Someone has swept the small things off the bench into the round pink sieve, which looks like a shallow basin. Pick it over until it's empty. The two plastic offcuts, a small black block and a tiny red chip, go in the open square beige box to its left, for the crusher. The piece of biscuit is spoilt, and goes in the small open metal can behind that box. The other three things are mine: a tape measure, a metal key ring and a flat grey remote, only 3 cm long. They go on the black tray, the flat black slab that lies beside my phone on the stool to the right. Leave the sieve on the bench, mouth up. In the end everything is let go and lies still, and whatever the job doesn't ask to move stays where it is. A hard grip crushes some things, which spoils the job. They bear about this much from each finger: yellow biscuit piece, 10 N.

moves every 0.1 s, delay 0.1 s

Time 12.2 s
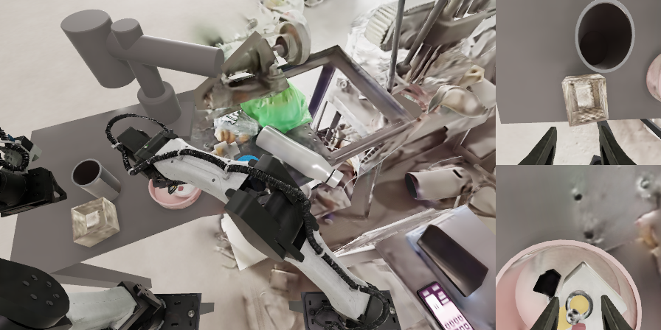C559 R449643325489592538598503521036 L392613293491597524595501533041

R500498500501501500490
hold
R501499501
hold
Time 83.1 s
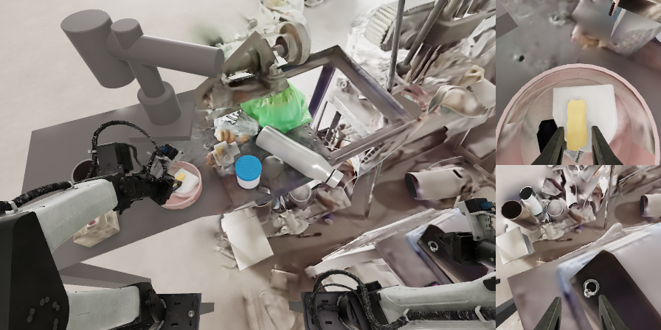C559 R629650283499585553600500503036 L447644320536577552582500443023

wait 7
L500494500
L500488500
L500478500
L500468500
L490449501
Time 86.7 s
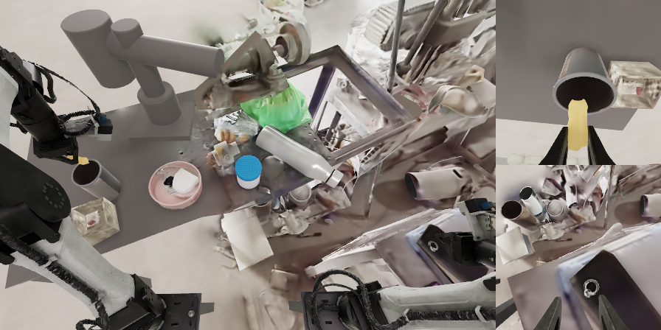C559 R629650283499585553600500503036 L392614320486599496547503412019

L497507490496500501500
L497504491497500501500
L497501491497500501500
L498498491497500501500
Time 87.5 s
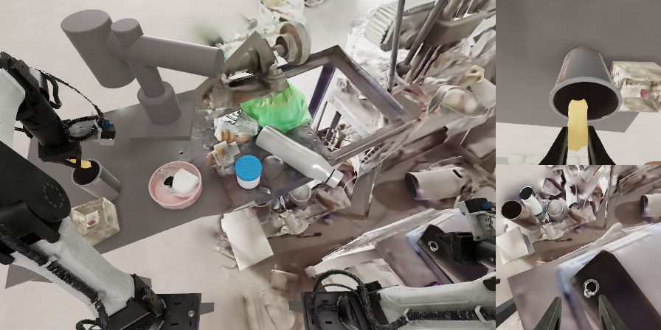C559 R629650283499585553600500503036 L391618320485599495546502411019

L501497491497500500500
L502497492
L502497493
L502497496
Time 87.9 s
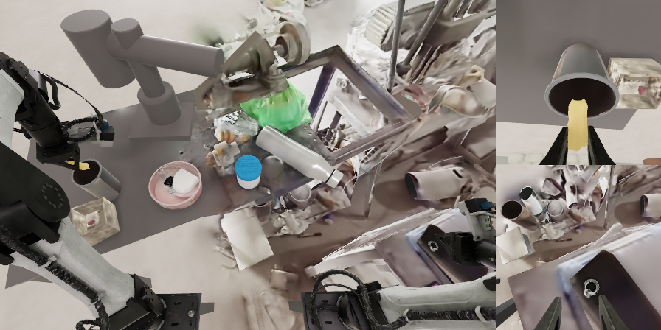C559 R629650283499585553600500503036 L390618318484598492546501411019

L501497497
L501497499
L501497500
L500497500
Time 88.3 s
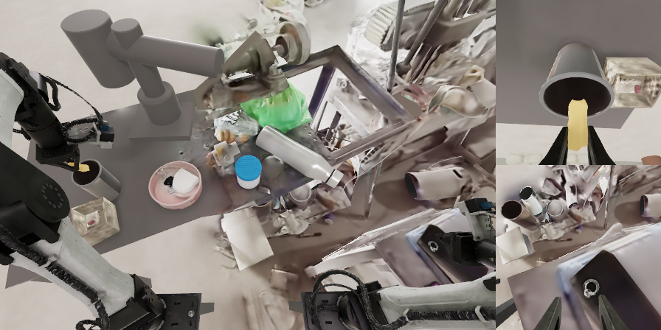C559 R629650283499585553600500503036 L391618317485598491546499411019

L500497500
hold
hold
hold
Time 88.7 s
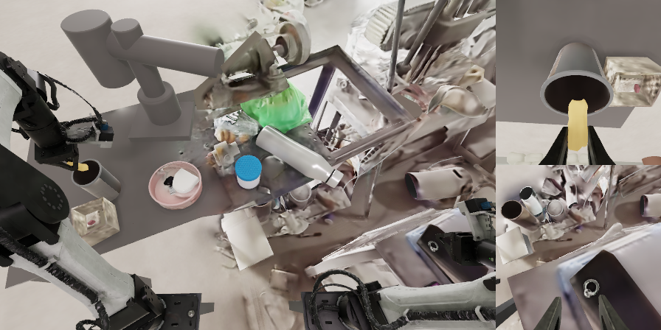C559 R629650283499585553600500503036 L391617317485598492546500411019

hold
L499507500
L497513499
L496518501
L494520506
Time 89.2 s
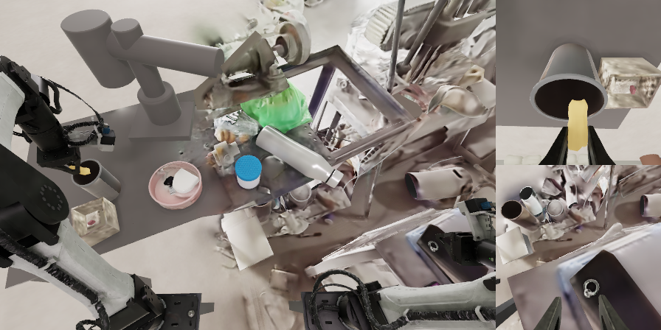C559 R629650283499585553600500503036 L391619315486598489546496411019

L494520509504500502500
L494520511505500502500
L494519512505500503500
L494517512506500503500
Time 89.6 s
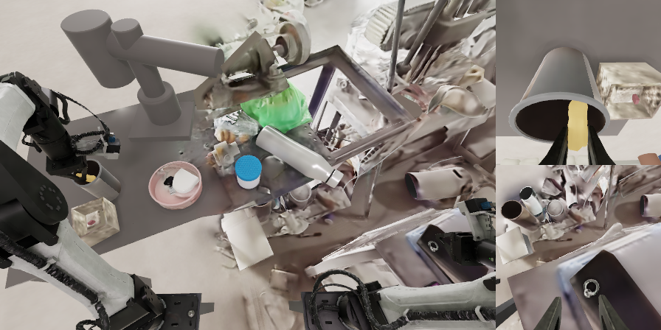C559 R629650283499585553600500503036 L392626314487598487547494412019

L494514511505500503500
L494511511505500503500
L494508512505500503500
L495509510505500502500
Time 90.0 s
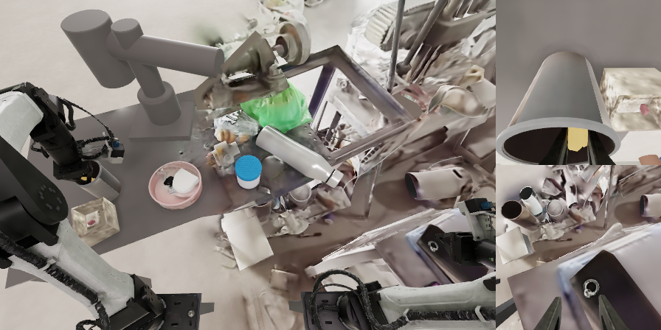C559 R629650283499585553600500503036 L391631314487598488547495412019

L495509510504500502500
L496509509504500502500
L496509509504500502500
L496508508503500502500
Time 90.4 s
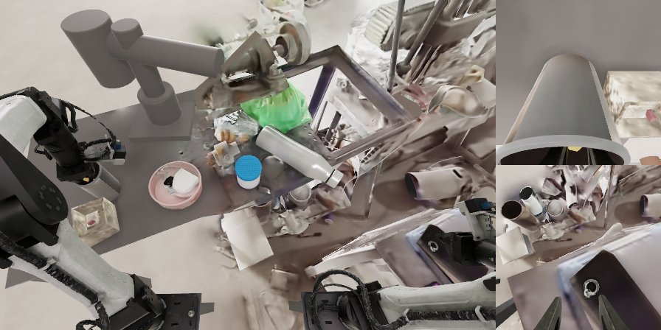C559 R629650283499585553600500503036 L391633315486598489547497412019

L496505508503500501500
L496502508503500501500
L497502508503500501500
L497502508503500501500
L497502508503500501500
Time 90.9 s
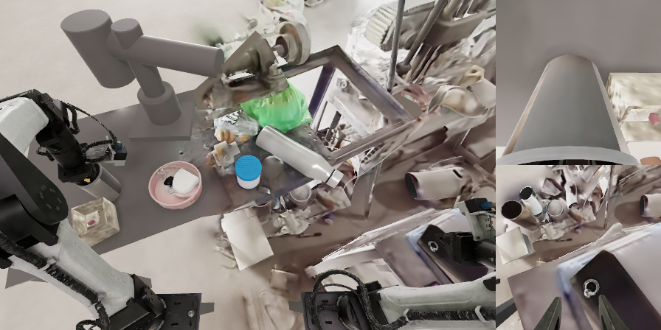C559 R629650283499585553600500503036 L391634315486598489547497412019

L497502507
L498502505
L499502503
L500502502
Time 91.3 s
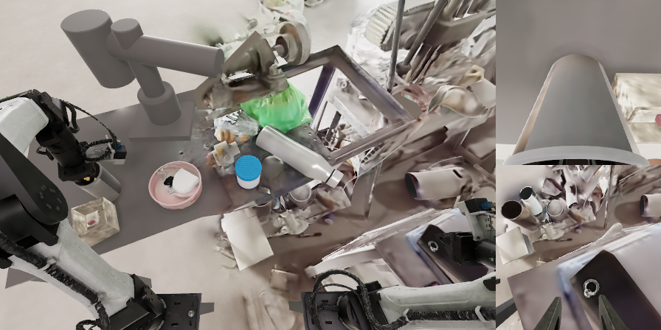C559 R629650283499585553600500503036 L390634317485598492547500412019

L500502501
hold
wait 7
L500501500499500500505
L500501500499500500505
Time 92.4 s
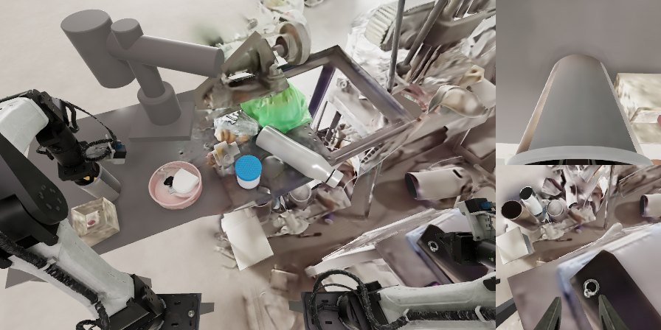C559 R629650283499585553600500503036 L390634317484598492547500412019

hold
hold
hold
hold
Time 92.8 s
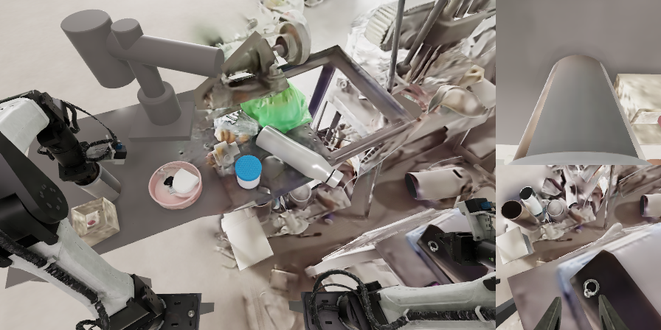C559 R629650283499585553600500503036 L390635317485598492547500412023

R491496502499498500540 L500488500
R481491504497496500540 L501478500
R468486507495493500522 L501467499
R458482507493491501500 L503463495
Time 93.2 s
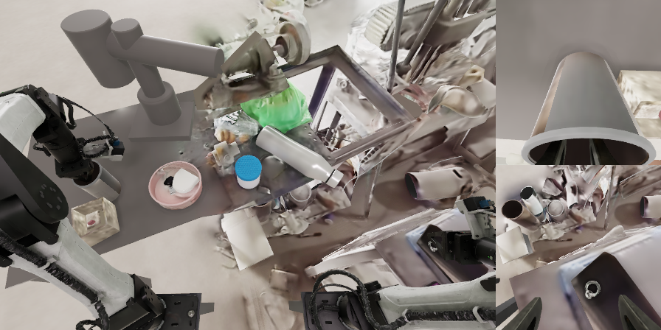C559 R627648284499585553600499505075 L389631319483598494547502412023

R455484505492491502500 L505464492497500498500
R453486502491491502500 L512466482496500498500
R452488500491492503500 L517468474496500497500
R451488500490492503500 L521467469496500497500
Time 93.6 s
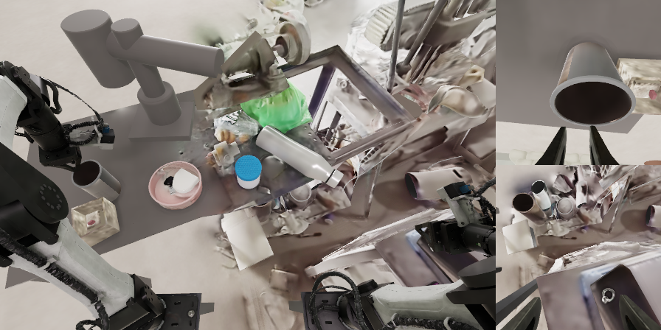C559 R615641288495587549598496517076 L389621319483598494547502412023

R452487500490493503500 L518465472500495498517
R452488499490493503500 L514465474502490498517
R452489498489494503500 L512471477504486497509
R452490497489494502500 L509479480504483496500
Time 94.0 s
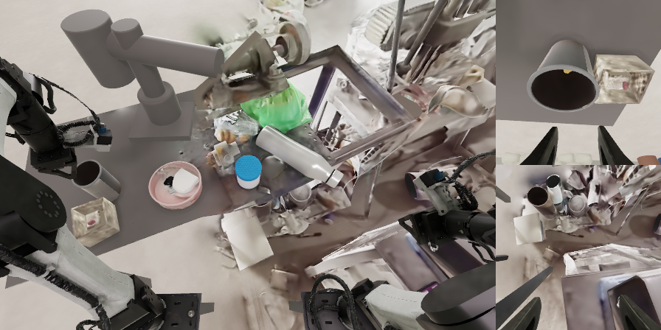C559 R602635292491590543596496529076 L392615312486598490550498413039

R452491496489494502500 L509483483505481495500
R454492495489495501500 L509485485506481495500
R455493495490496501500 L509486487507481495500
R456494495490497500500 L509486488507481495500
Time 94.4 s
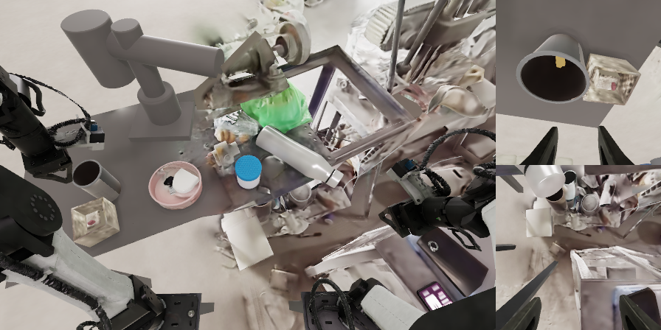C559 R587630294487592537591497540076 L392613309490599490563498422039

R458494495491497500500 L510488488507480495500
R459495495491498499500 L510490487507480495500
R460494496492499499500 L511491487507480495500
R461493498492499498500 L510492488507480495500
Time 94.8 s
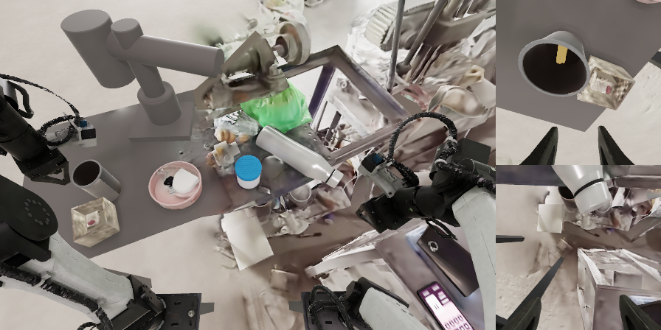C559 R571627295484594530587499550076 L391612306494600493575499434039

R463492500494500497500 L509492490508481495500
R465491502495500496500 L509493491508481496500
R467488505498501495500 L508493492508481496500
R467487507499501495500 L507493494509480497500
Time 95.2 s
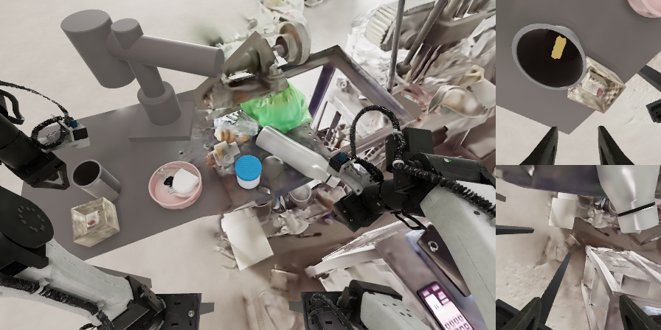C559 R556626294482596521581502558076 L392612303499600495585498448039

R466488508500501495500 L506494495510480498500
R466490509500501496500 L506494495511480498500
R466493509499502496500 L505493496511480499500
R466495511500502496500 L504493498512480499500
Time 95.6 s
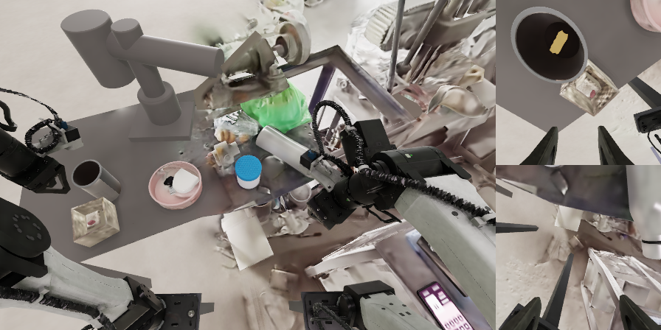C559 R541624295482597519576502564076 L392613300502600498593498464039

R465495512501502496500 L504494498511481499500
R464495513502502496500 L503495498511481499500
R462495515504502497500 L503494498511480500500
R461495518505502497500 L503494498512480500500
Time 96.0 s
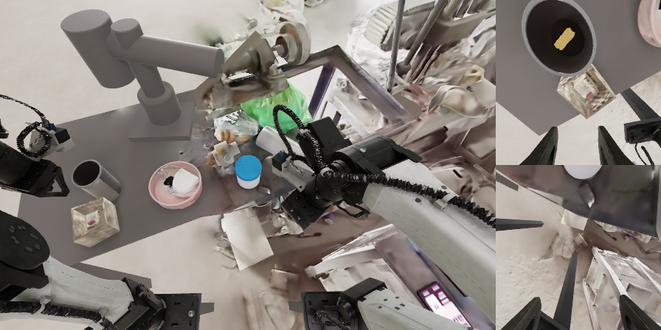C559 R528624294484598513573503569076 L392613297503600504598498480039

R460495519506502498500 L503494499512480501500
R458495521506501499500 L502494499512481501500
R457495520507501499500 L502494500512481501500
R456495521507500499500 L501495500512481502500
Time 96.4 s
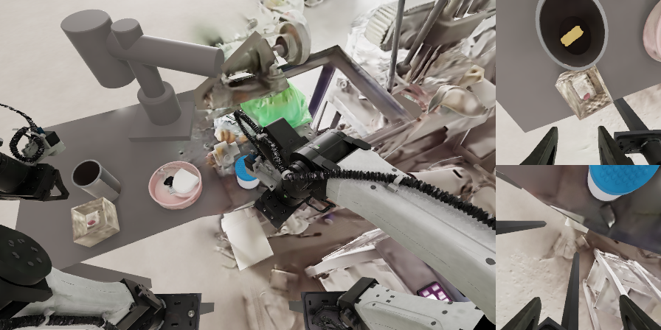C559 R515624294485598512570502572076 L392614295501600509600499498039

R455496521507500499500 L501495500512480502500
R455496522506500500500 L501495500512480502500
R455498523506499500500 L500494500512480503500
R455499524506499500500 L499494500512481503500
